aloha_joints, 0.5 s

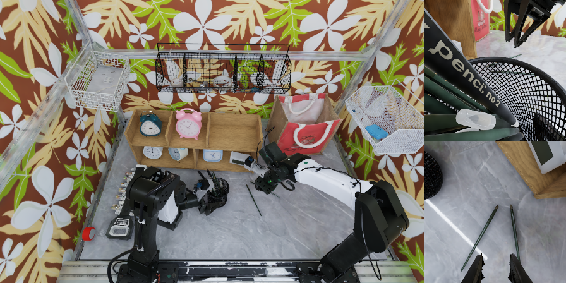R joints 31 94 66 -43 -4 -16, 303 -105 83, 23 23 -95, 74 -67 2, 30. L joints -20 117 20 81 48 12, 282 66 47, 34 -92 -19, -94 -35 1, 83. Camera -124 97 872, 64 -1 -77, 0 -100 1
[-0.357, 2.049, 0.347, 1.414, 0.833, 0.212, 0.89, 0.544, 1.641, 1.148, -0.742, -0.070, -0.273, 0.32]

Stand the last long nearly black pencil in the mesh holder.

[-0.357, 2.049, 0.347, 1.414, 0.833, 0.212, 0.83, 0.592, 1.766, 1.254, -0.847, -0.043, -0.231, 0.32]
